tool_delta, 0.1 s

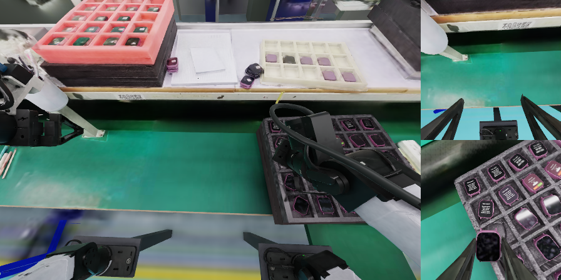R 230 412 177, 22 83 52, 88 7 -48, 39. L -366 276 183, 3 87 49, 100 0 -5, 92. Camera 565, -2 88 48, 100 2 0

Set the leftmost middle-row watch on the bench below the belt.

R502451493506499490495 L490511530500506498500
